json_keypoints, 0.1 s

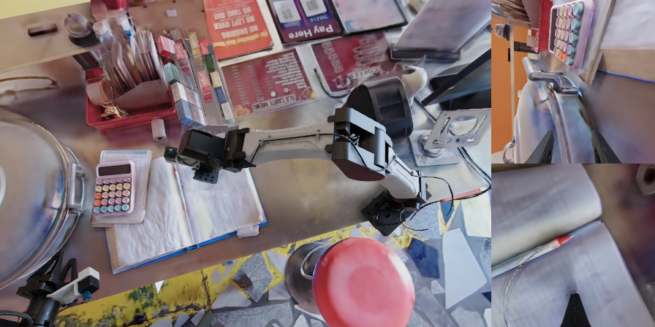R 416 -12 166, 37 37 -85, 70 -71 0, 0. L 399 369 238, 73 -49 -47, -51 6 -86, 39. Camera 154 4 910, 24 -18 -95, -62 -79 -1
{"right": {"points": [372.0, -56.4, 268.7, 409.4, -5.4, 166.3, 423.4, -19.6, 166.2]}, "left": {"points": [310.5, 427.3, 295.0, 383.4, 370.4, 212.9, 413.7, 366.9, 263.7]}}

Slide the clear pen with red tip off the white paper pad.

{"right": {"points": [377.8, -45.3, 281.9, 422.7, 12.5, 186.3, 436.7, -1.8, 186.3]}, "left": {"points": [312.3, 423.7, 289.2, 381.3, 359.9, 208.9, 411.8, 356.1, 260.3]}}
